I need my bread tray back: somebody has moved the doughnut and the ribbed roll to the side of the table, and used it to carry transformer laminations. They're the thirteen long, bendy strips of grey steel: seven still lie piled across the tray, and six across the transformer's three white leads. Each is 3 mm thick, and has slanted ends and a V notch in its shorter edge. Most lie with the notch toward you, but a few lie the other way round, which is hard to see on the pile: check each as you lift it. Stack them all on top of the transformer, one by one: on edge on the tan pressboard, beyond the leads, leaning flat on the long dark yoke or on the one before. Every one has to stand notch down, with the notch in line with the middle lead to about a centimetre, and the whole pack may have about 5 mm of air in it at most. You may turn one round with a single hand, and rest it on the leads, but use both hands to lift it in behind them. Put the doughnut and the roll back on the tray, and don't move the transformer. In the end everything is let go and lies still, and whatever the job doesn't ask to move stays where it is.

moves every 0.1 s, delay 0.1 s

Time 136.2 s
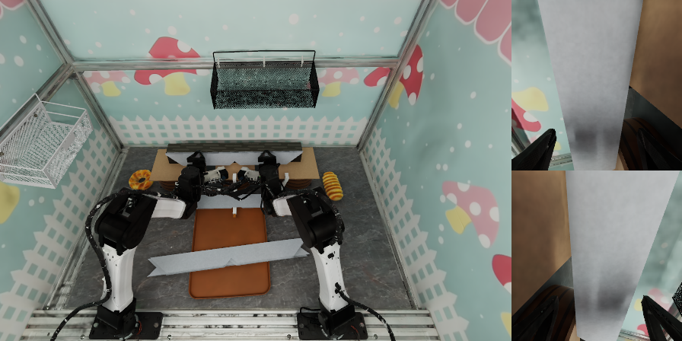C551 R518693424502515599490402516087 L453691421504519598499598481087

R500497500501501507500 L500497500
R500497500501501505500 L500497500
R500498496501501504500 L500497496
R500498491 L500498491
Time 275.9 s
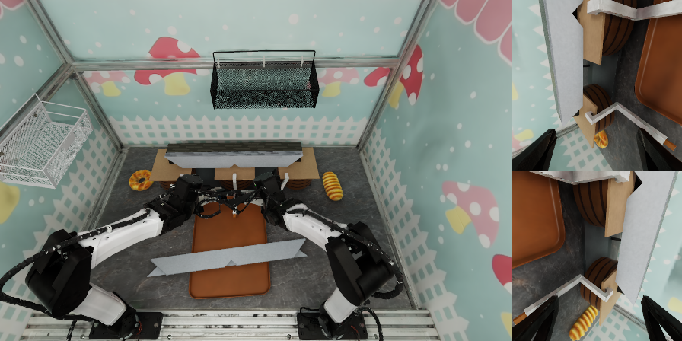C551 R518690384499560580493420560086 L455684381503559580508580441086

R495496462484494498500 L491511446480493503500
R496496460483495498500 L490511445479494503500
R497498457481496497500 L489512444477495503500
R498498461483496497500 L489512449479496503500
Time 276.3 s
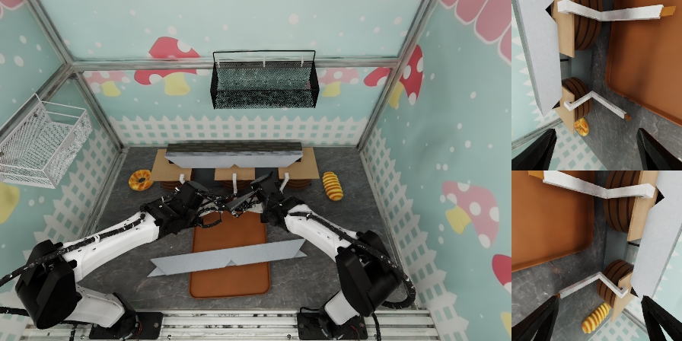C551 R516691373496573569490431572086 L455685368500572570513569429086

R500499459481497496500 L491513446477498502500
R503501454479498496500 L491515443474499502500
R503499462483499496500 L492513453478500502500
R504502459481499496500 L492514451477501502500
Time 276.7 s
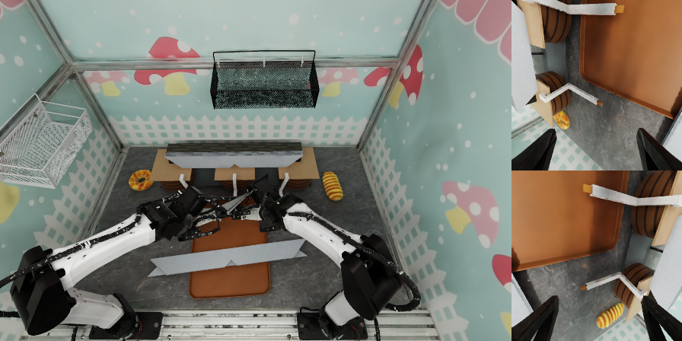C551 R515692361497585553487447584086 L455687354500584554516553417086

R505505455479499496500 L492516447475501501500
R504502463483499496500 L493513455479502502500
R503504463483499496500 L494513456478502502500
R504506464483499496500 L494513458479502502500
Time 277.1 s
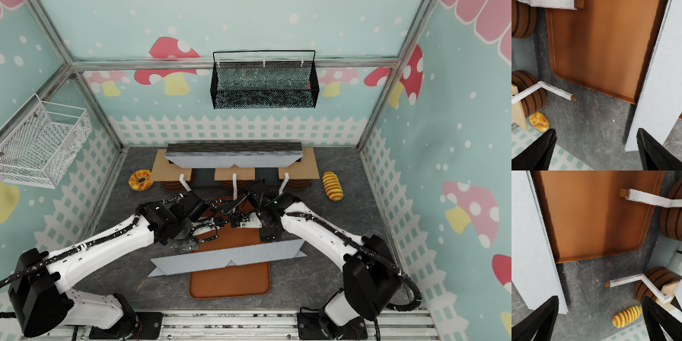C551 R516693352499591541486460590086 L455690345502591541518540410086

R504507465482498496500 L494513459479502502500
R504505472486498496500 L493511466483502503500
R503505475487498496500 L492511469484502503500
R503504477488498496500 L492511471485502503500
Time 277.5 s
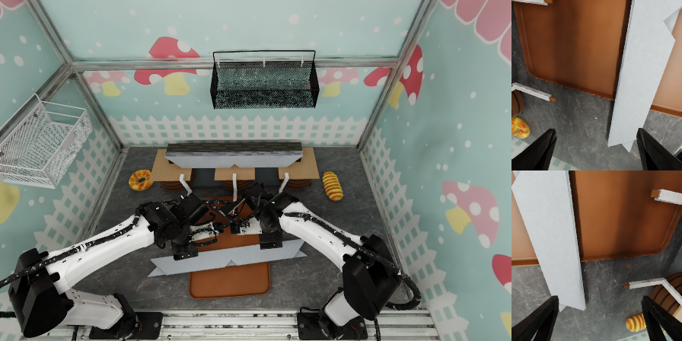C551 R516695345500596529486471595086 L455692339505595529519528406086

R502504478488498496500 L492511471485503504500
R503504480489498497500 L491511473486503504500
R503503481490498497500 L490511474486503505500
R503503481491497497500 L490512474487503505500
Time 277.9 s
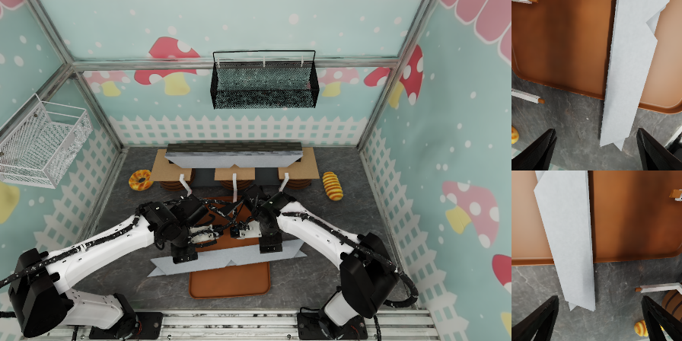C551 R516696341501598522487479597086 L456692335507597523519521404086

R503503481490497496500 L489512474486502505500
R503504481490497496500 L489513474487502506500
R504503484492497496500 L488512476488502506500
R503500487494497497500 L488512479489503507500
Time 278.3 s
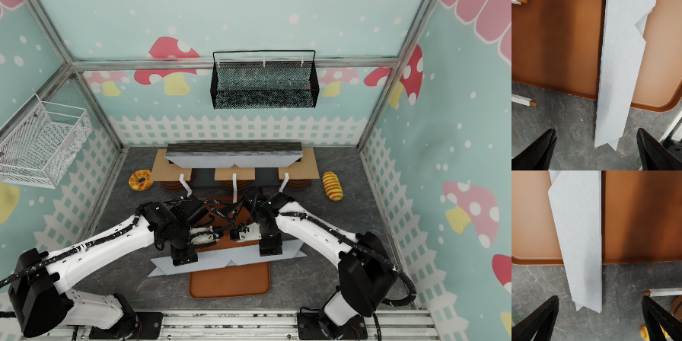C551 R516697338501599517486484598086 L457693333509598519520517403086

R503499489495497497500 L487512480490503507500
R503499490495498497500 L487511481490503507500
R503499490495498497500 L487511481490503507500
R503499491496497497500 L487511481491503508500
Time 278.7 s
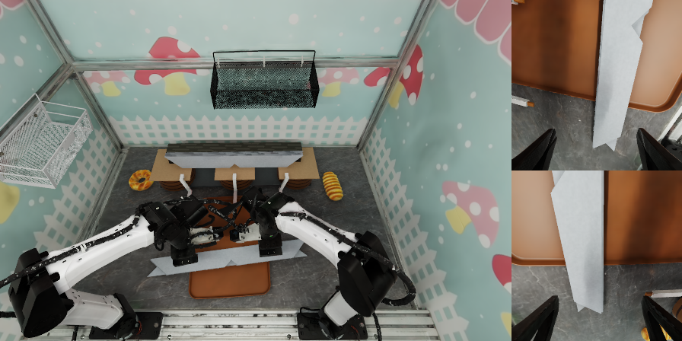C551 R516698337501599516486485598086 L457693333509598517520515403086

R503499492496498498500 L488511483492503507500
R503499494497498498500 L490509487493502506500
R502499497 L494505491496502504500
L497502496498501502500
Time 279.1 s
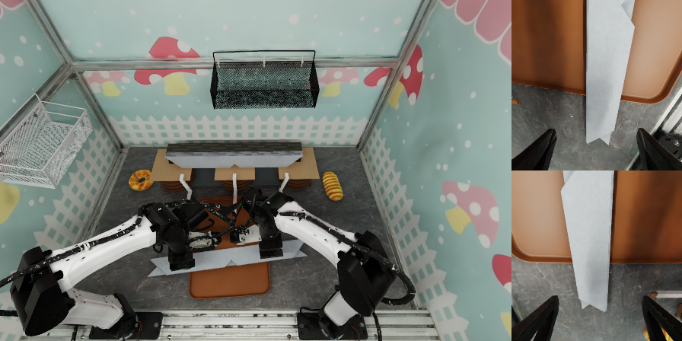C551 R516697335503599512486488598086 L454696329504599511518510402086

hold
hold
hold
hold
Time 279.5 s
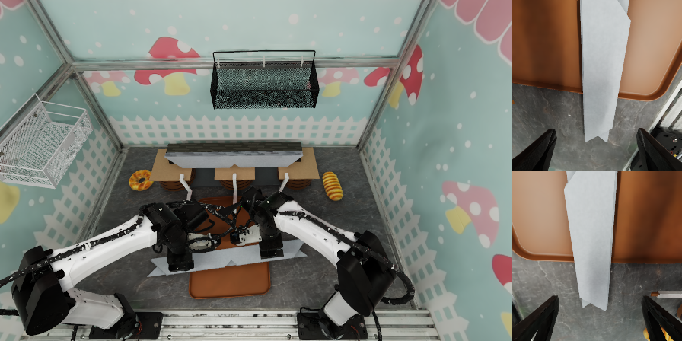C551 R517697335503599512484489598086 L453696328503600509517509402086

R501515500498500500491 L500514500498500499491
R502526499495500500491 L500525500495500499491
R503529499495500499495 L500526501495500498495
R504530498495501499500 L503524504496500497500
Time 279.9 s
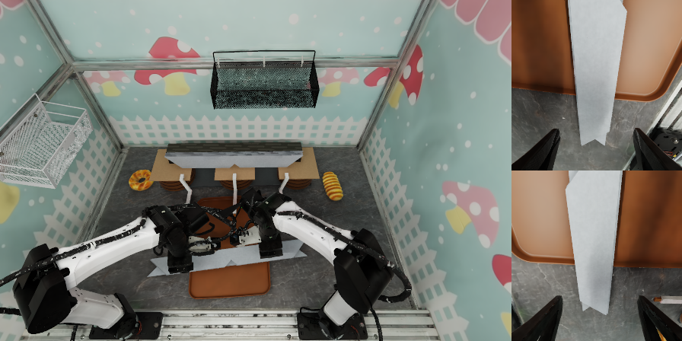C551 R516700335504600509483492598078 L452701326501600505516504401078

R504526500496501500500 L505519507498500496500
R504524500496501500500 L506518506499500496500
R504522500496501500500 L505516506499500496500
R504519500497501500500 L504512505499499496500
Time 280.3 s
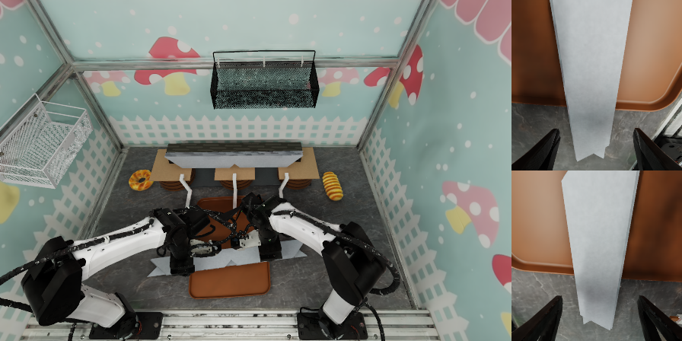C551 R517707334505600504483497598078 L452708326502600500515500401078

R505515499 L504509506500499497500
R505514499 L504508506
R505514498 L503508505
R505515499 L503509504
